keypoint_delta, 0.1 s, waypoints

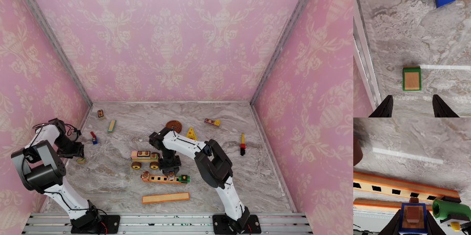R -37 815 315, 5 94 -33, 98 2 20, 31. L -535 808 412, 0 100 -1, 100 0 4, 55. Camera 872, -1 77 64, 100 1 0

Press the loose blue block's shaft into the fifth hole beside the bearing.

R499504499516501500495499497 L501499500504501500495501500
